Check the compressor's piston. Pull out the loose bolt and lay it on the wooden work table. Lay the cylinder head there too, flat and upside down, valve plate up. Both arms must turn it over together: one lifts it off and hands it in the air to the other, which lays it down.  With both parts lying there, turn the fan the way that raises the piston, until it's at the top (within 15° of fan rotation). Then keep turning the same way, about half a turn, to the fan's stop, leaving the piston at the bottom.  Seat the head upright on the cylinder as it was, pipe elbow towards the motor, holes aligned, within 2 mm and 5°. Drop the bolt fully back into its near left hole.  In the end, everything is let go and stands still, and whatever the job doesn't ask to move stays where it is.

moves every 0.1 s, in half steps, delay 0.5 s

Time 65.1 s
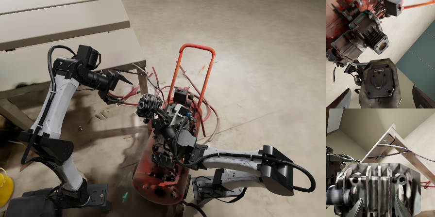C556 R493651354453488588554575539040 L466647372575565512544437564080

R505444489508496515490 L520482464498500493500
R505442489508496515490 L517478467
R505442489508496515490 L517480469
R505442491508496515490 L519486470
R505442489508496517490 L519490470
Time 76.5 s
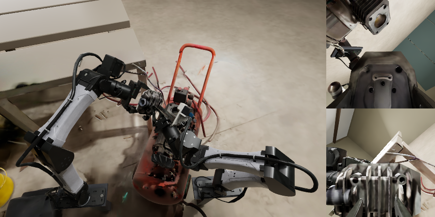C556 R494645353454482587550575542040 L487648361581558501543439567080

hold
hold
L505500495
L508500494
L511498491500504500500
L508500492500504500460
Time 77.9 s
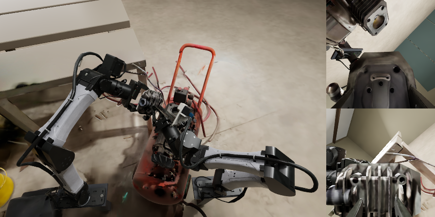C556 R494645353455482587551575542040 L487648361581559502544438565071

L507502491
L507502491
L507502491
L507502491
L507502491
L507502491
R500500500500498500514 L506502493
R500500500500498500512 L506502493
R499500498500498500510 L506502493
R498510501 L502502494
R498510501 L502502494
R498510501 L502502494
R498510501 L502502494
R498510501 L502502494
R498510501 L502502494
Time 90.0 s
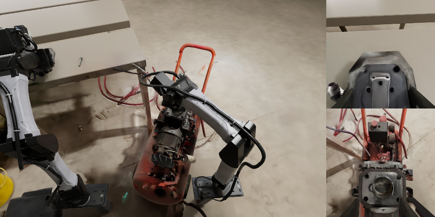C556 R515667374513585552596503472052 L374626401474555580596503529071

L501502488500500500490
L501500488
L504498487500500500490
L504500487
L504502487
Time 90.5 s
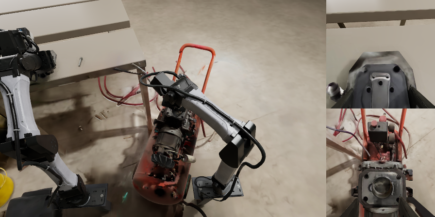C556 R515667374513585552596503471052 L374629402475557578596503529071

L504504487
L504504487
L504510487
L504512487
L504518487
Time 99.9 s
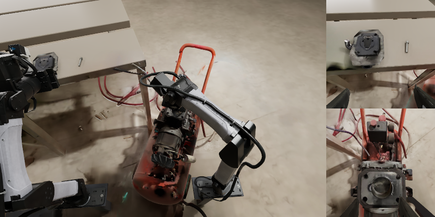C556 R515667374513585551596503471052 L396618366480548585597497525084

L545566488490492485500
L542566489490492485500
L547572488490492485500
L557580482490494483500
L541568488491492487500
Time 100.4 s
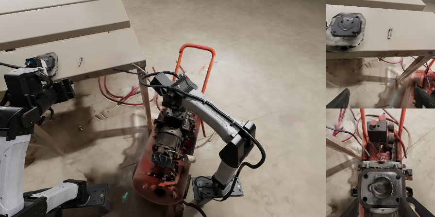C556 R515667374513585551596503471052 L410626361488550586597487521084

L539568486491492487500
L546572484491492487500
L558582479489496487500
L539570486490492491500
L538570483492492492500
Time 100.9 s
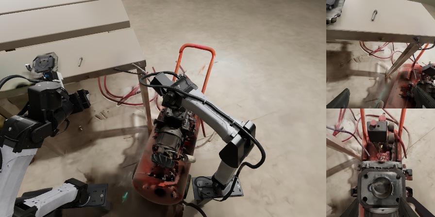C556 R515667374513585551596503471052 L422634357496551586596477518084

L543572479494492490500
L553580473492496490500
L536568483494492492500
L536568481494492492500
L542570474496494491500
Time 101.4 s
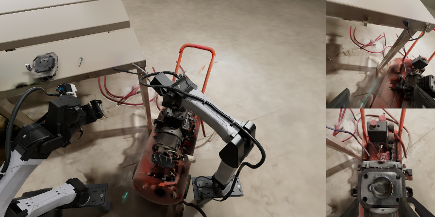C556 R515667374513585551596503471052 L433642352504551586594468515084

L550578468496496491500
L533566478497492495500
L532566476497492495496
L537568471500494492500
L547576463500496492500
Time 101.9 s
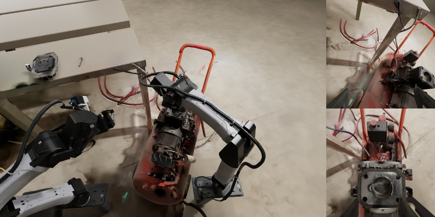C556 R515667374513585551596503471052 L444651346513550585591459510084

L528564474499494496500
L526562474500492494495
L534568468502494494495
L545578458502498492494
L528568473501494496494
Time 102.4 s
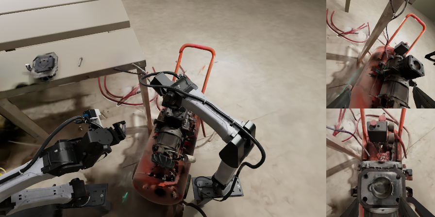C556 R515667374513585551596503471052 L456660338522548585586450506081

L523568471503494497494
L529568464504496493494
L537580456504498493494
L521570468503496497494
L519570470504494495494
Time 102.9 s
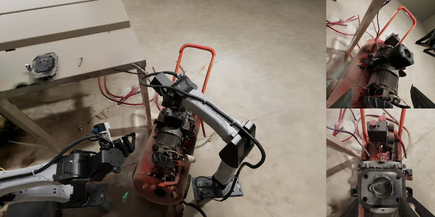C556 R515667374513585551596503471052 L466667331530544584580440502072

L522572465505494491494
L529584456507496491494
L512572472505494497494
L510574478505492495494
L517578478505492491494
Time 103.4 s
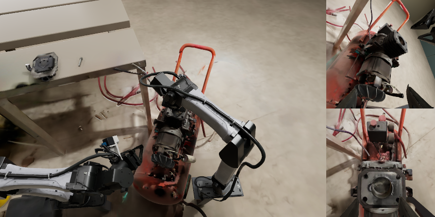C556 R515667374513585551596503471052 L474674323538539584572430499061

L521596470506494493494
L503580482506494502494
L500582494506490500494
L502580501505488495494
L501594502506488502494
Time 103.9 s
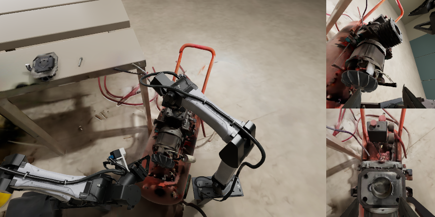C556 R515667374513585551596503471052 L484684315545533583561421499051

L493588502507490506494
L484564504506492508494
L481556507506492510494
L483554510506492508494
L483558510506492510494
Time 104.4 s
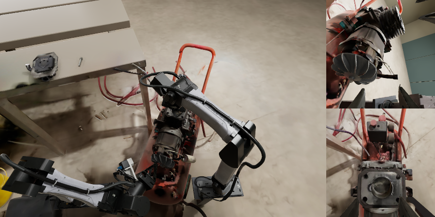C556 R515667374513585551596503471052 L491695311546528585551414501040

L479556509505494512494
L476550510505492512494
L476550512505492512494
L478550513505492512494
L480548513504492509494
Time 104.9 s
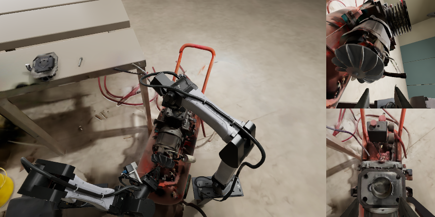C556 R515667374513585551596503471052 L494702311545526586547412502029

L475542514505492512494
L474536511505494512494
L474530511506494510494
L474530511505494512495
L472534513506494516495
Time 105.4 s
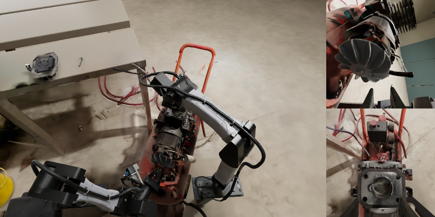C556 R515667374513585551596503471052 L495706311544526586546411503018

L470534512506494516495
L470534510506494516500
L472534511506494516500
L472532511506494516500
L472532511506494516500
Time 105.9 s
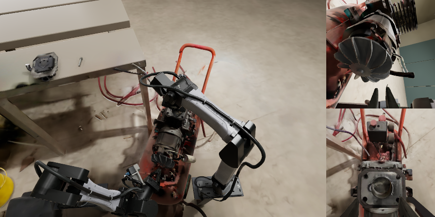C556 R515667374513585551596503471052 L496706311544526586545411504005

L472532511506494514500
L473532509506494514500
L472532511506494514500
L473532509505494514500
L473530509505496514500
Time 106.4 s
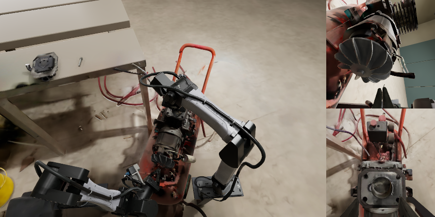C556 R515667374513585551596503471052 L496706312544526586545411504000

L475530510505496514500
L475530510505496514500
L475530510505496514500
L475530510505496514500
L475530510505496514500
L475530510505496514500
L475528508505496512500
L482518505504496509500
L489508503503496505500
L493504502
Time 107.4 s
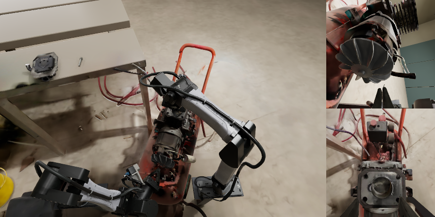C556 R515667374513585551596503471052 L495707312543526586546411504000

L498502501
hold
hold
hold
hold
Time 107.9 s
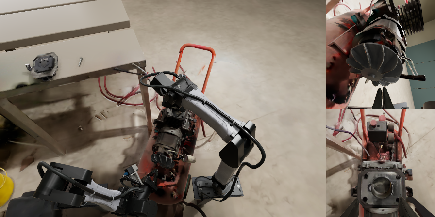C556 R515667374513585551596503471052 L492710313541527587550414503000

hold
hold
hold
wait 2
L503496505
L503494511501498498500
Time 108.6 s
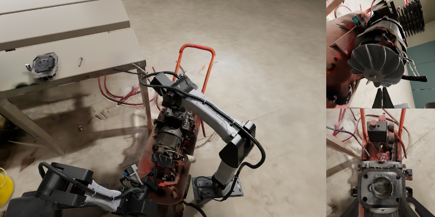C556 R515667374513585551596503471052 L492710313540526588551414503000

L503494513
L502494515500496500500
L502494515499496502500
L504494516500496500500
L508490515499496498500
L510490515499496498500
L511490513
L508492508
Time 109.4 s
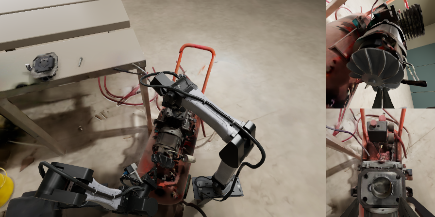C556 R515667374513585551596503471052 L491710315537526589550414504000

L508496502
L511496505500498500500
L511494511
L511494511
L509496513501496498500
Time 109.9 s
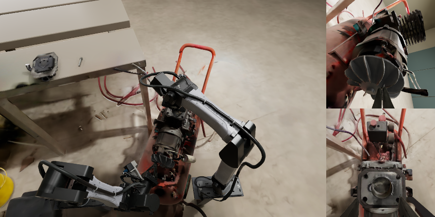C556 R515667374513585551596503471052 L491709318534526590549413506000

L513496512501496498500
L513494512
L513492514499496498500
L512492516499496498500
L511494511
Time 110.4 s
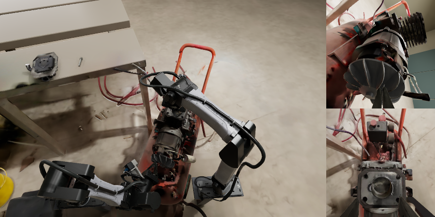C556 R515667374513585551596503471052 L491709320532526591549413507000

L511496513501496498500
L500500500500500500500
hold
hold
hold
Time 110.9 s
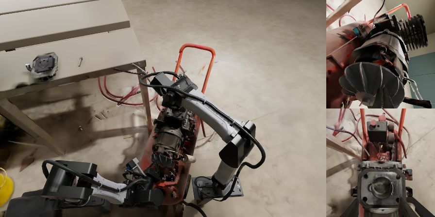C556 R515667374513585551596503471052 L493709322529526592549413509000

L501500504
L503500511499502498500
L504500516
L500502516
L496504515
L495504517
L488508520
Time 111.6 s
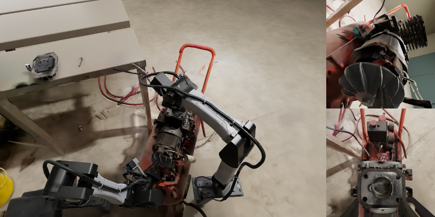C556 R515667374513585551596503471052 L493709322529525592548413508000

L483512524498498506500
L476516527500498508500
L474518528499496510500
L469524529499496510500
L467526528497496510500
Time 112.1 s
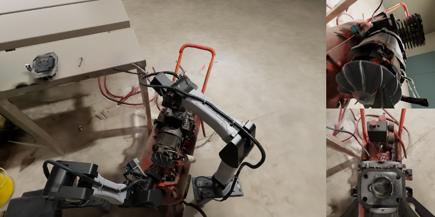C556 R515667374513585551596503471052 L494708322531524592547412507000

L470524527499496510500
L471526523499498510500
L475528524500498508500
L476526527499496510500
L476530527499496512500
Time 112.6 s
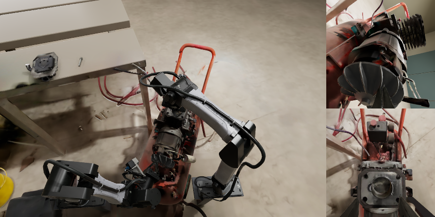C556 R515667374513585551596503471052 L492710322532524592546412507000

L477532523499498510500
L480530521499498510500
L482530520499498512500
L485528519498498508500
L486524519498498506500
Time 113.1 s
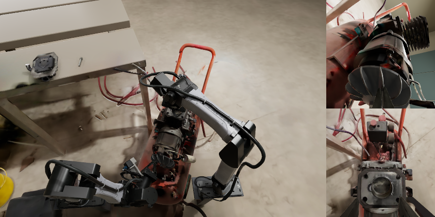C556 R515667374513585551596503471052 L490712323533524591546411507000

L489526518498498506500
L491528516498498506500
L492524514
L494518513
L496510515
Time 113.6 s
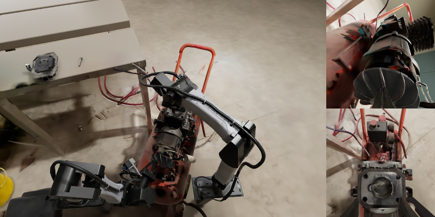C556 R515667374513585551596503471052 L488715324532524592546412507000

L497508518
L497506518
L500500500500500500500
hold
L498500499
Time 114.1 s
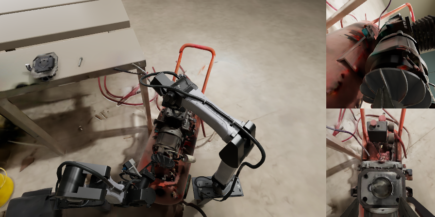C556 R515667374513585551596503471052 L487718324531525592548413507000

hold
hold
hold
hold
hold
L501498502
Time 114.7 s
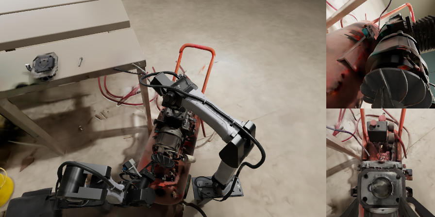C556 R515667374513585551596503471052 L487718324531525592548412507000

L502498509500498500500
L503498511
L504498516
L505496520
L505498520
L505506520498498501500
L503514518497500503500
L504522516
L505520514
L506522514
L509522513496500501500
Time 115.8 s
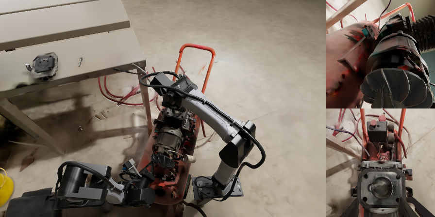C556 R515667374513585551596503471052 L487718324531524592548413507000

L513524514
L516522511
L520520510497500497500
L525518513497500495500
L528516512498500493500
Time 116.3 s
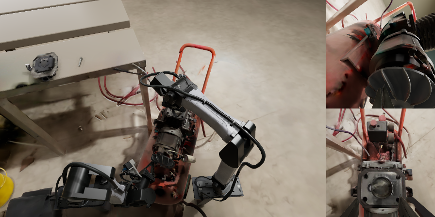C556 R515667374513585551596503471052 L487721324532525591549413507000

L533514509498498493500
L527506507497498495500
L531502509498498493500
L534502512498498491500
L532500511498498491500
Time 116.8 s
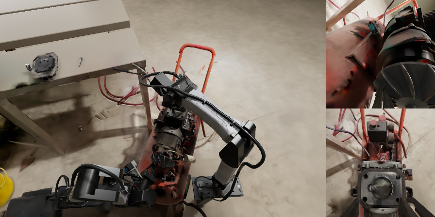C556 R515667374513585551596503471052 L488726323532526591550414507000

L534498512499496489500
L535494510499496489500
L533492509499496489500
L534490512501494490500
L536490514501494490500
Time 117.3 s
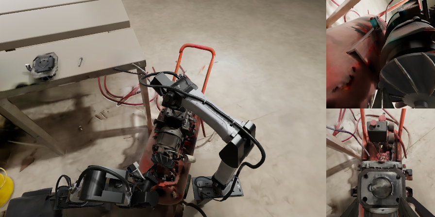C556 R515667374513585551596503471052 L491729323533527591552415507000

L535488516501494488500
L533484515501492488500
L534484518503492490500
L532482521503492488500
L525480523503492488500
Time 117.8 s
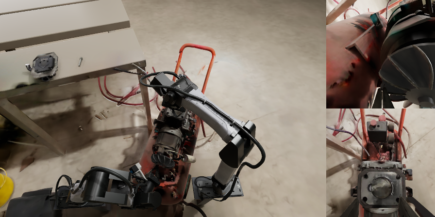C556 R515667374513585551596503471052 L493731322533528590552415507000

L518480524503490490500
L518480524503490490500
L518478524503490490500
L500500500500500500500
hold
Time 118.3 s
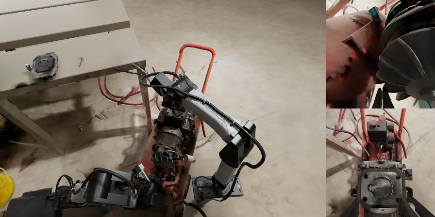C556 R515667374513585551596503471052 L496732321534528590552415507000

hold
hold
hold
hold
hold
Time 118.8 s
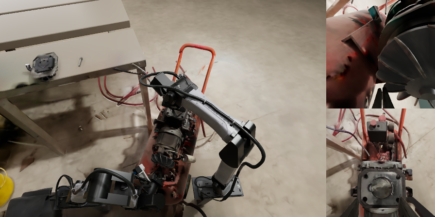C556 R515667374513585551596503471052 L496732321533528590552415507000

hold
L501494504502494494500
L501488511503488488500
L502488515503488490500
L503488518504490493500
L503488518504492493500
L505488520504492495500
L511486520504492493500
L518484517504494493500
L527482516502494492500
L532480513502494492500
L537476510502494492500
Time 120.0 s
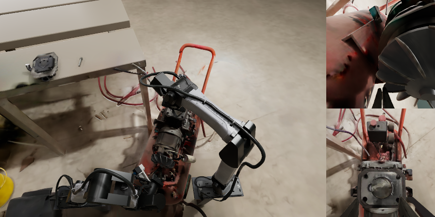C556 R515667374513585551596503471052 L497732321533528590550414508000

L538472513503494490500
L532472511503492488500
L531468509503492488500
L529464506503490488500
L525466509503490488500
